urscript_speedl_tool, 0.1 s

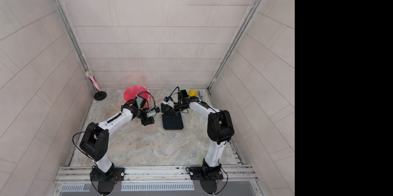R 138 770 501, -77 64 1, -27 -31 -91, 6. L 34 752 441, 60 78 19, -19 -9 98, 60. Camera 892, 0 76 65, 100 0 0

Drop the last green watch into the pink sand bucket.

speedl(in_tool([-0.045, 0.069, 0.034, -0.44, 0.25, -0.21]), a=5) # right
rq_move(255) # right
speedl(in_tool([0.005, 0.009, -0.011, -0.02, 0.02, 0.01]), a=5) # left
rq_move(119) # left
